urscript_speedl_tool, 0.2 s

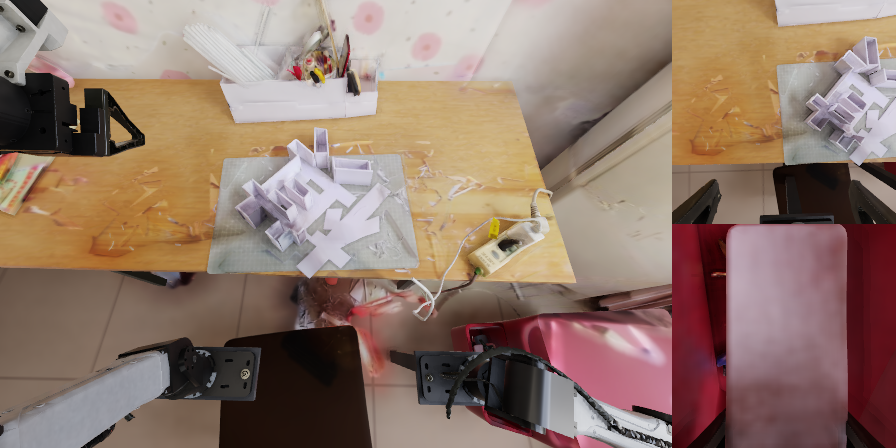R 506 987 -122, 33 94 5, 93 -34 13, 71. L -284 245 220, 4 88 47, 100 -2 -4, 92. Camera 1291, -1 92 40, 100 1 0

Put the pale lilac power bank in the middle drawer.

speedl(in_tool([0.000, -0.002, 0.025, 0.00, 0.00, 0.00]), a=5) # right
rq_move(175) # right
speedl(in_tool([0.000, 0.000, 0.000, 0.00, 0.00, 0.00]), a=5) # left
rq_move(1) # left
